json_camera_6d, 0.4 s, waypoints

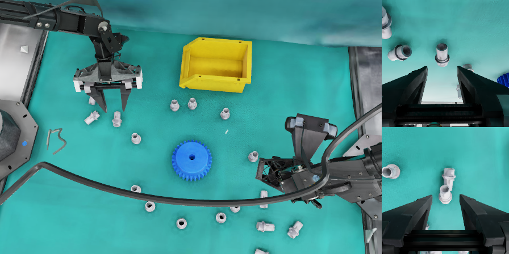R 222 105 741, 17 6 98, 96 20 -18, 35. L -189 -51 821, 2 77 64, 100 -6 3, 38. Camera 801, 1 -36 -93
{"right": {"position": [0.222, 0.105, 0.741], "rotation": [0.210, -0.977, 0.024, 0.962, 0.202, -0.183], "gripper": 0.035}, "left": {"position": [-0.189, -0.051, 0.821], "rotation": [-0.061, -0.639, 0.766, 0.998, -0.058, 0.032], "gripper": 0.038}}

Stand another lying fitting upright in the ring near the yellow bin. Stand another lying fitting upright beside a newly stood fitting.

{"right": {"position": [0.226, 0.117, 0.779], "rotation": [0.211, -0.977, 0.023, 0.962, 0.203, -0.185], "gripper": 0.035}, "left": {"position": [-0.188, -0.034, 0.853], "rotation": [-0.062, -0.637, 0.769, 0.998, -0.057, 0.034], "gripper": 0.038}}
